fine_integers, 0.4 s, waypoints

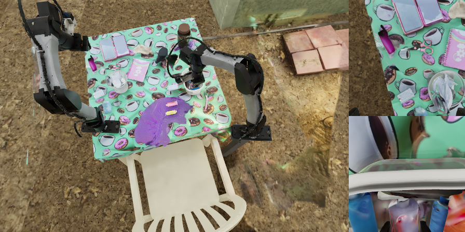R 259 -100 52, -2 -3 -100, 97 25 -3, 28. L 276 446 301, 45 -1 -89, 2 -100 2, 93. Camera -308 -5 997, 36 1 -93, 4 -100 0
25909,-10041,5209,19157,24835,-580,2803,27559,44576,30103,30464,346,7215,9320

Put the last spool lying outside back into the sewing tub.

25687,-6675,11538,19199,24877,-51,2803,27546,44567,30100,30463,340,7208,9320
